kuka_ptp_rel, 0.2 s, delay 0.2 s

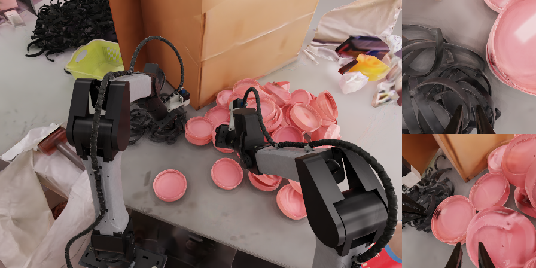R joints 35 110 61 17 -5 23, 419 84 95, 64 56 -52, 42 -83 -38, 21. L joints 10 114 82 -43 15 42, 427 265 50, 28 -21 -94, -56 -83 2, 18. Camera -109 -8 717, 61 18 -77, 29 -96 0

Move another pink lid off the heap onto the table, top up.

R: PTP_REL {A1 -0.02, A2 0.01, A3 0.07, A4 -0.03, A5 -0.01, A6 -0.01}
R: GRIP(21.6)
L: PTP_REL {A1 0.05, A2 -0.10, A3 -0.07, A4 0.17, A5 -0.04, A6 -0.05}
L: GRIP(17.8)
